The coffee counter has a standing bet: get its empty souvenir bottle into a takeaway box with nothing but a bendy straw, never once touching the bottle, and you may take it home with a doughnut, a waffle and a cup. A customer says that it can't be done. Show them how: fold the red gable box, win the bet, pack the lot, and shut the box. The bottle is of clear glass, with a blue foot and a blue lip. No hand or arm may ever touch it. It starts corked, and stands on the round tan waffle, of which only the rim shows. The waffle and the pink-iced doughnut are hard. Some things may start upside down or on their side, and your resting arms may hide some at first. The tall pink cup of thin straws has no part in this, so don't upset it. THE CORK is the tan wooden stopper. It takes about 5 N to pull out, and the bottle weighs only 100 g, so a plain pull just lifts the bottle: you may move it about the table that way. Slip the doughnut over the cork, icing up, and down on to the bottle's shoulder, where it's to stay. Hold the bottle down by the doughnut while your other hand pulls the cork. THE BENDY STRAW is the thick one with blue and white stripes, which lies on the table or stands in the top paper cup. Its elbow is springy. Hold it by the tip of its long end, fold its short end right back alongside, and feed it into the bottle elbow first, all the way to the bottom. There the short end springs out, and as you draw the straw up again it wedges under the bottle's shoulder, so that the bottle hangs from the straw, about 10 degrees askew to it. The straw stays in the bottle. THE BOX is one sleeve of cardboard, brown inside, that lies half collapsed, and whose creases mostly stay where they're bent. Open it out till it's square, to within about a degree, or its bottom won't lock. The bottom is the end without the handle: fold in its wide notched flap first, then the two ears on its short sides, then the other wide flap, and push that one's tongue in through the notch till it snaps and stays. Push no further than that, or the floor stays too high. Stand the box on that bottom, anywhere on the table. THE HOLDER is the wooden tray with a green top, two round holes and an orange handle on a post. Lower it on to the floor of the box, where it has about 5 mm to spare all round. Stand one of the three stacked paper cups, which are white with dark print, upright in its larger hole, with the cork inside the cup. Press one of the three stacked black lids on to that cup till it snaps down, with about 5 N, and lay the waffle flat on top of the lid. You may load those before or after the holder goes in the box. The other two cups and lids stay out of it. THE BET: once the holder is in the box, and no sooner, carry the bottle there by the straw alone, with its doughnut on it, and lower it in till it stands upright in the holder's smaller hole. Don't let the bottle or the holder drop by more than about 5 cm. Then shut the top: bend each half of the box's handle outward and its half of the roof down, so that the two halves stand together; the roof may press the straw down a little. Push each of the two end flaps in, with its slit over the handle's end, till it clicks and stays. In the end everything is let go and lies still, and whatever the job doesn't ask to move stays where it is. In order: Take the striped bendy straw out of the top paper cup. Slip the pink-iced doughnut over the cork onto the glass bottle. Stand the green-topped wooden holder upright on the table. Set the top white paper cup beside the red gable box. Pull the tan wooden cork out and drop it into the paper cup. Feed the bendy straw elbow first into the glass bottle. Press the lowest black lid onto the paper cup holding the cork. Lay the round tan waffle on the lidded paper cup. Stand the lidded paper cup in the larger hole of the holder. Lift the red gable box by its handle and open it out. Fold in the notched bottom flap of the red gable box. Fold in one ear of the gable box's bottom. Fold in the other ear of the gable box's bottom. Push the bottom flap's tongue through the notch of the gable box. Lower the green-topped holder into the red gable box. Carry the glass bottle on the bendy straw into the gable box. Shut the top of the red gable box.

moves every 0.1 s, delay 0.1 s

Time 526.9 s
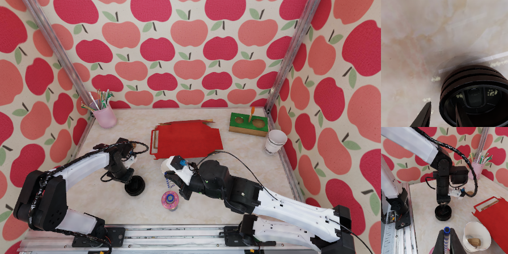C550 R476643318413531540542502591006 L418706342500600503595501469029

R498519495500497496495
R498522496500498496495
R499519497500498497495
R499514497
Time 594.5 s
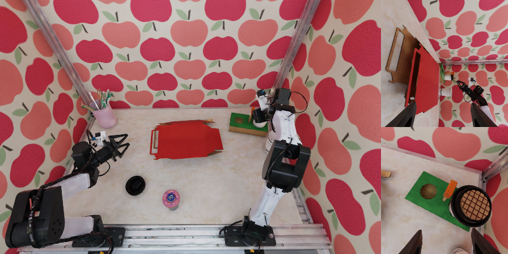C550 R580668410496574567597487520059 L424670377564513576518402502064

R471475483515479486492
R474476485514482488500
R472476484515481488493
R471477483516479487493
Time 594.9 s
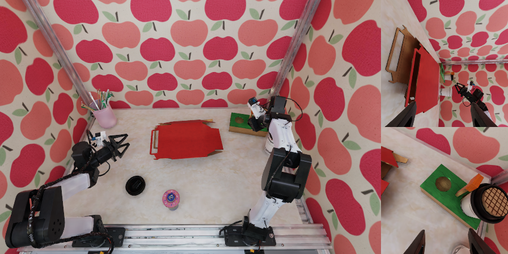C550 R573670403491572569591478535050 L424670377564513576518402502064

R475480485514482489500
R472480483515481488493
R471481482517480487493
R474483483515482489500
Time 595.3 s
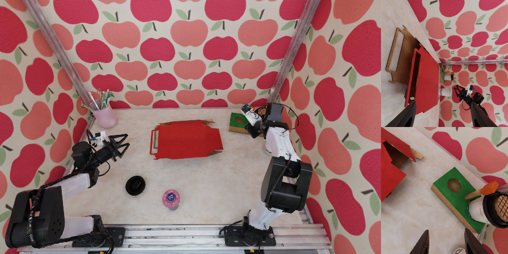C550 R566672396486569571582467548040 L424670377564513576518402502064

R473482482516481489494
R472483483517480488494
R475485484515483490500
R472486482516481490500
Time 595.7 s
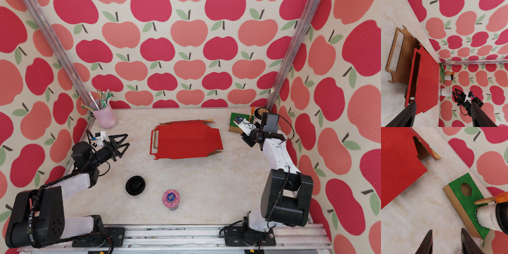C550 R559675387481566572569457558033 L424670377564513576518402502064

R472486481517480489500
R475488483515483491500
R473488481516482490500
R472489480518481490500
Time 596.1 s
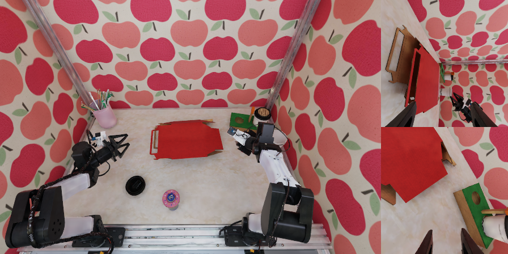C550 R552678380474563573555447565033 L424670377564513576518402502064

R475490482516483491500
R473490480517482491500
R472490481518481490500
R476491482516483492500
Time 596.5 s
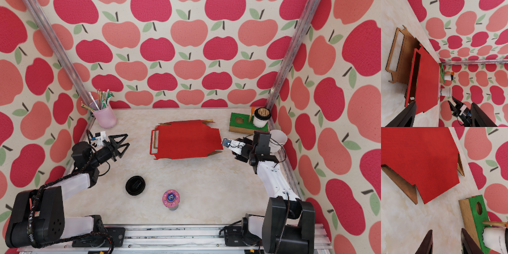C550 R546681372468559574540438567033 L424670377564513576518402502064

R475495482516483492500
R476497485517483492500
R476500485515484492500
R482500494512489495500
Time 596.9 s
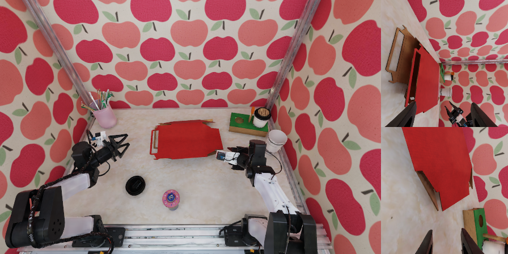C550 R539686365461556573525430567033 L424670377564513576518402502064

R489499503510493497500
R493500507508496499500
R495502508506497499500
R495499507506498500500
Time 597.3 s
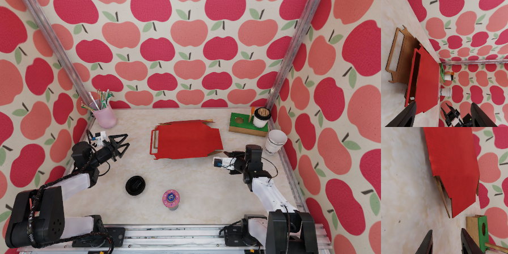C550 R537691364458555572519427566033 L424670377564513576518402502064

R495497507506498500500
R496496506506499500500
R496497506505499500500
R497498506505499500500
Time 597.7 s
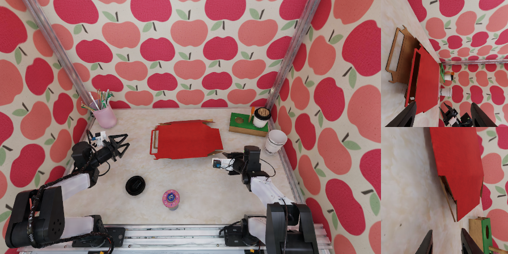C550 R536694364457555572518427566033 L424670377564513576518402502064

R498497506504500500500
R498494506505500500500
R498491505505500500500
R499491505505500500500
